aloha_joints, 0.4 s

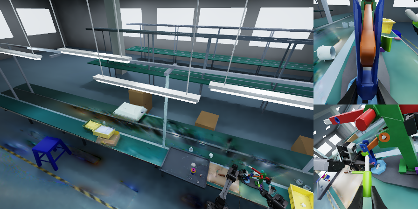R joints -38 81 12 44 -68 13, 292 -223 125, 84 53 -15, 34 -71 -61, 14. L joints -22 139 82 25 69 28, 421 -136 56, -7 -98 -21, -100 7 3, 29. Camera -861 589 1754, 80 25 -54, 30 -95 0
[-0.382, 2.423, 1.440, 0.434, 1.205, 0.497, 0.31, -0.670, 1.421, 0.210, 0.768, -1.193, 0.231, 0.15]

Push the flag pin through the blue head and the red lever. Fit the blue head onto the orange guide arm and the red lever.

[-0.372, 2.350, 1.426, 0.431, 1.230, 0.483, 0.00, -0.670, 1.421, 0.210, 0.768, -1.193, 0.231, 0.00]
